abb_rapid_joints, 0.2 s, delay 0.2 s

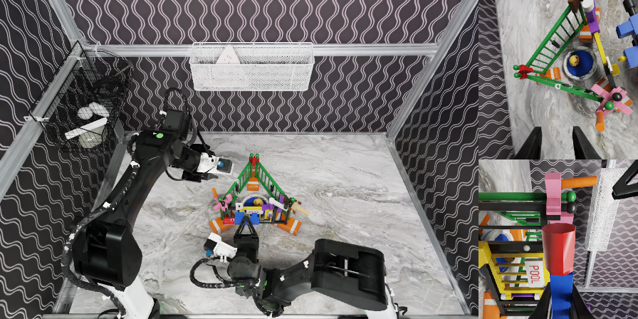R joints 76 118 49 61 76 -83, 255 43 140, 100 0 -1, 1 1 100, 16. L joints -13 97 94 -61 31 91, 370 132 234, 26 -57 -78, -87 21 -45, 33. Camera -125 56 891, 63 1 -78, 0 -100 -1
T_ROB_R: MoveAbsJ [76.1,117.7,48.9,60.7,76.0,-82.8], vmax, fine, tool0;
T_ROB_R: g_MoveTo 15.9;
T_ROB_L: MoveAbsJ [-12.5,97.5,94.2,-60.5,30.7,90.7], vmax, fine, tool0;
T_ROB_L: g_MoveTo 33.4;

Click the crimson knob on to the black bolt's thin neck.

T_ROB_R: MoveAbsJ [75.5,117.8,50.2,58.0,75.3,-81.4], vmax, fine, tool0;
T_ROB_R: g_MoveTo 0.8;
T_ROB_L: MoveAbsJ [-12.5,97.5,93.9,-60.6,30.7,90.7], vmax, fine, tool0;
T_ROB_L: g_MoveTo 33.7;
